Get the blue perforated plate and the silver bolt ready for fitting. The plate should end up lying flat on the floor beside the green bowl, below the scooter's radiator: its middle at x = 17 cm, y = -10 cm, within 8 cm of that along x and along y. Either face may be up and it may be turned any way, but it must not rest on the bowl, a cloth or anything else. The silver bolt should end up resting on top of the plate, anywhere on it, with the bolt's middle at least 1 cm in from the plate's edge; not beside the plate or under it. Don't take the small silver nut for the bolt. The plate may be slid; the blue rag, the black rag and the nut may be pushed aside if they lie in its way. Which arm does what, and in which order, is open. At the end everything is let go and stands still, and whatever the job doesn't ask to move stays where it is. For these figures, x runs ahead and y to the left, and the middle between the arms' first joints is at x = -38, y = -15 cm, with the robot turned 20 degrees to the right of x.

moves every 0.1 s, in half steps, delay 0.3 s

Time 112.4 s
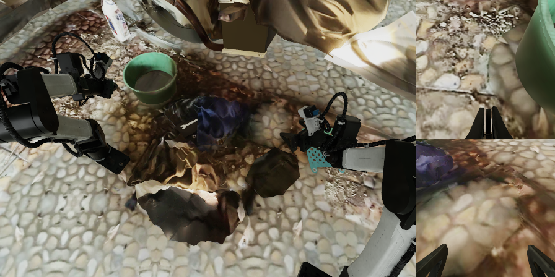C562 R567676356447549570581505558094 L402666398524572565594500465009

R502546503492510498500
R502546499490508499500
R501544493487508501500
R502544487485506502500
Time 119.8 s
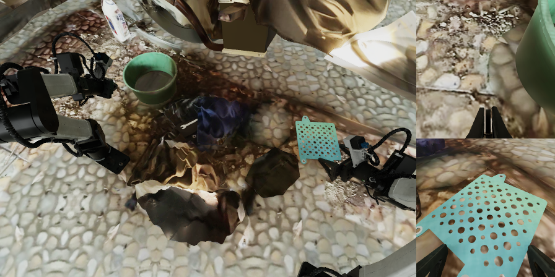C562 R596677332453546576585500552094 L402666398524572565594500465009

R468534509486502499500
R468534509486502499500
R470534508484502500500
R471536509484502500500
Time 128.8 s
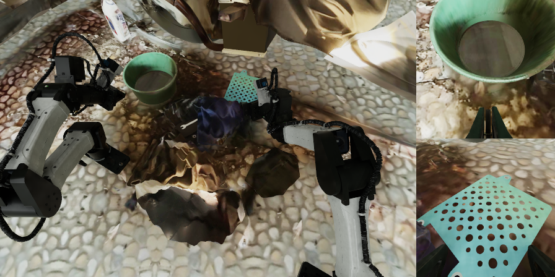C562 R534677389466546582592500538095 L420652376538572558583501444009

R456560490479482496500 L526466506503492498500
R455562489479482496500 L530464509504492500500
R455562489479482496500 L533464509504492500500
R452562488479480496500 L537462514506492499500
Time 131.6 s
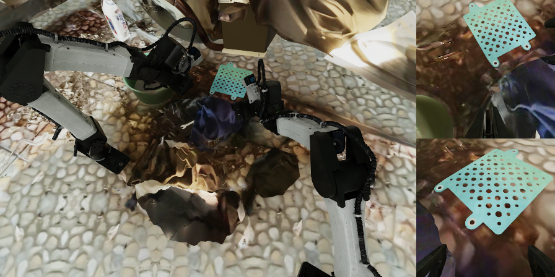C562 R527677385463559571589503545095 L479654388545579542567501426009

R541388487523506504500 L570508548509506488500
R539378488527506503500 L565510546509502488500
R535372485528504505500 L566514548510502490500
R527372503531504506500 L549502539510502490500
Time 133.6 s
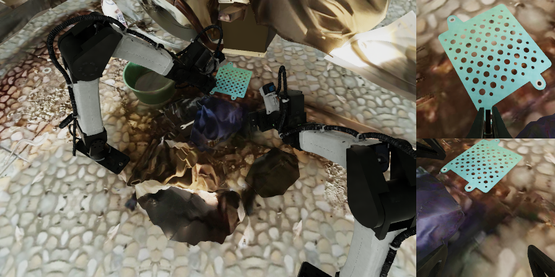C562 R538668367469563571593504537095 L498669401548578541564501423009

R502422520524498503500 L510490510504500495500
R498452513516498500500 L505496504
R495484503506496499500
R497502499
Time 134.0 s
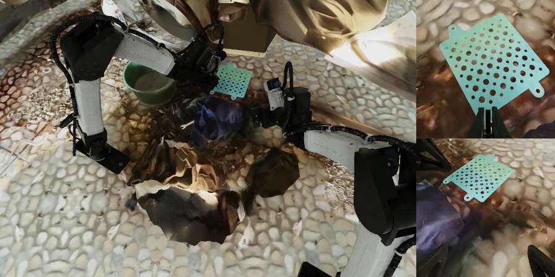C562 R540660369469556577593502536095 L501668403550575542564500423009

R496506497
R496508497
R496508497
R496506497
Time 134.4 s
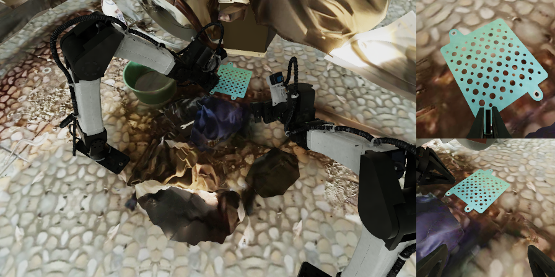C562 R540655371469552580593500536095 L501667403551574543564500423009

R496506497
R496506497
R499506498
R499506498
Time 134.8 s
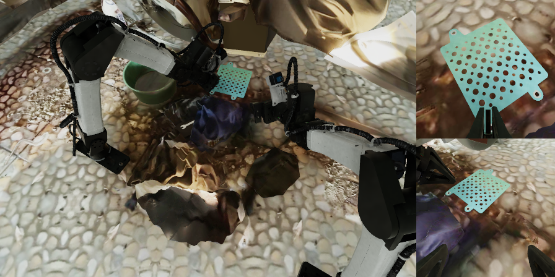C562 R540655370468552579593500537095 L501667403551574543564500423009

R499506498
R499506498
R500506500
R499506498
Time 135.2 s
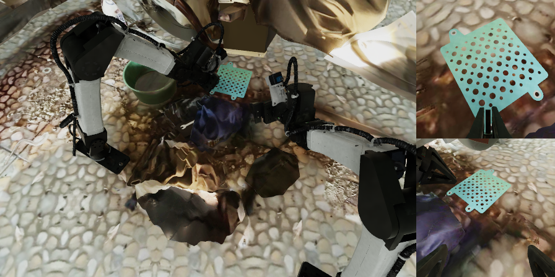C562 R540655370468552579593500538095 L501667403551574543564500423009

R500506500
R500506500
R499506498 L507514508506500494500
R500506500 L516526516511500487500
R500506500 L522536522517500481500
R500506500 L520540523518500479500
R499506498 L515526519515500482500
R500504500 L511510517513500486500
R500504500 L506500510509500491500
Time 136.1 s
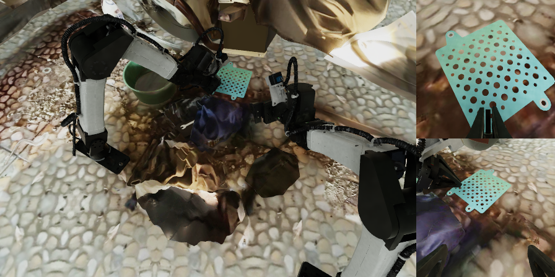C562 R540655370468552579593500538095 L503673405555570545564500423009

L497506504507500496500
L494506501503500498514
L493508499503500501513
L493508499503500501508
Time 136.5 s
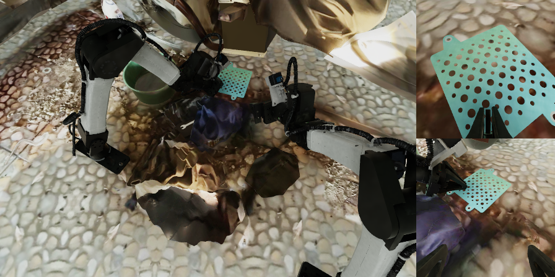C562 R540655370468552579593500538095 L506675407559564549564500423009

L490508499
L490508499
L494506501
hold
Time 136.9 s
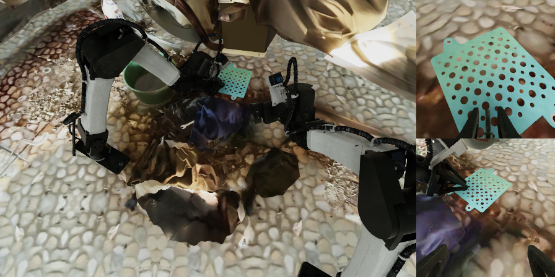C562 R540655370468552579593500538095 L506675407560563549564500423022

hold
L493482495
L485460490
L467424473498500501525
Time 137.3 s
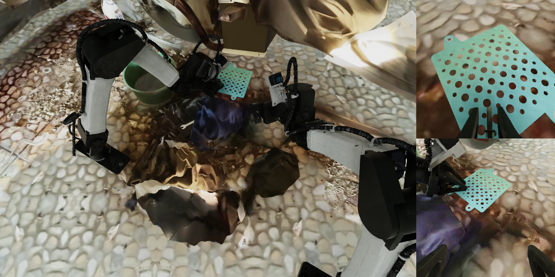C562 R540655370468552579593500538095 L505676407560563550563501423022

L450386459498500501525
L435360445501500497513
L426360436
L411392421
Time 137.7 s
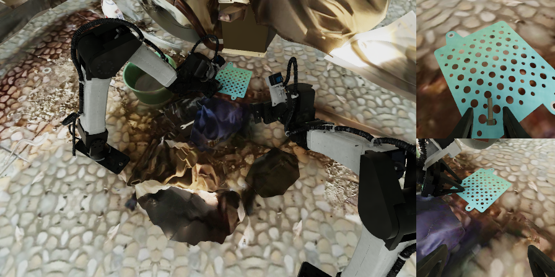C562 R540655370468552579593500538095 L502673405559564549563501423040

L403418412495500507500
L429454434493500508500
L460478456492500507500
L483502473490500508500
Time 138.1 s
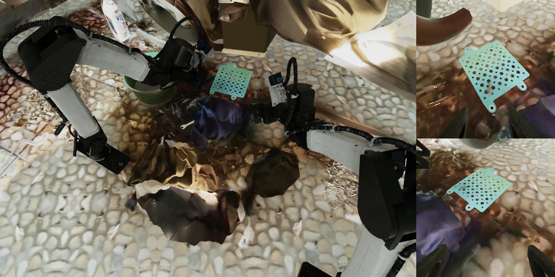C562 R540655370468553579593500538095 L491651397562559552564501423046

L487510477490500508500
L492502482494500506500
L495498482
L497494486
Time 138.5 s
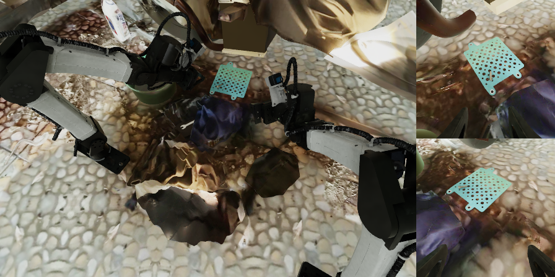C562 R540656370468553579593500538095 L485647393560561552564502423046

L498488492
L499486498
L500488500
L503494501
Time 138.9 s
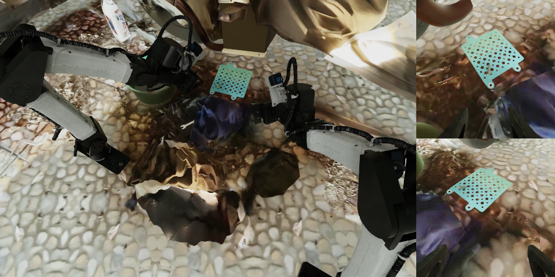C562 R540656370468553579593500538095 L484649391558564550564502423046

L503496501
L503496501
L503496501
L503496501
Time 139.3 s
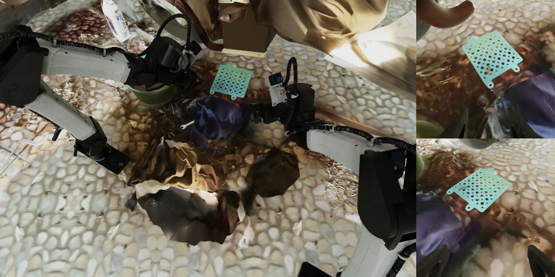C562 R540655370468552579593500538095 L483647390559564550564501423046

L503496501
L501496502
L502496503
L502496503
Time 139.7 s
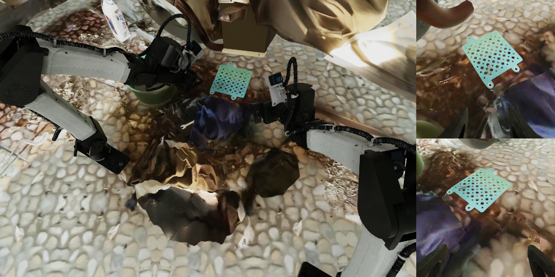C562 R540655370468552579593500538095 L484647390559564550564501423046

L501496502
L501496502
L501496502
L501496502
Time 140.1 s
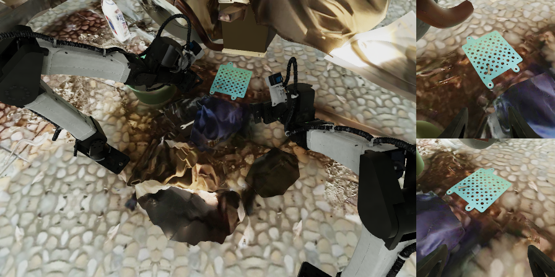C562 R540655370468552579593500538095 L484647390559564550564501423046

L501496502
L501496502
L501496502
L503498501
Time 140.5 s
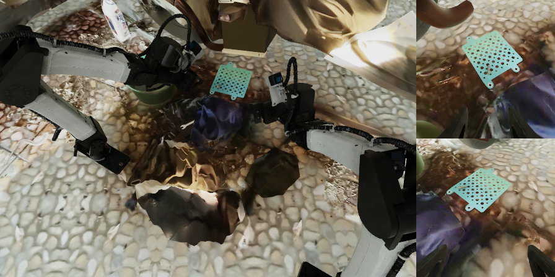C562 R540655370468552579593500538095 L484647390559564550564501423046

L501498502
done
